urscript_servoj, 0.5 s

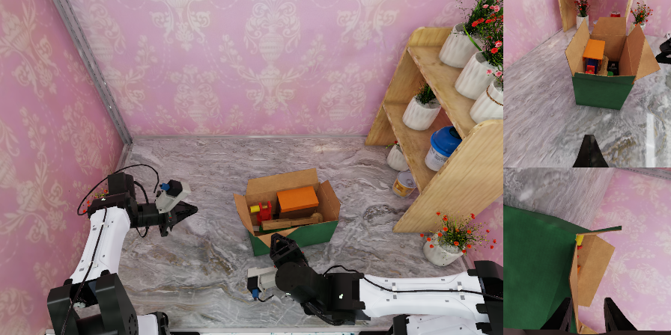R joints 78 77 43 0 52 -79, 205 4 187, 87 33 -36, 22 39 89, 32. L joints 15 77 57 -53 64 72, 288 225 204, 35 -84 -41, -92 -38 1, 0. Camera -117 69 891, 62 0 -78, 0 -100 0
servoj([1.3559, 1.3385, 0.7535, 0.0002, 0.9071, -1.3766]) # right
rq_move(167) # right
servoj([0.2620, 1.3524, 1.0026, -0.9232, 1.1251, 1.2510]) # left
rq_move(255) # left

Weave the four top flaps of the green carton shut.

servoj([1.3289, 1.3775, 0.7348, 0.0369, 0.8623, -1.4147]) # right
rq_move(164) # right
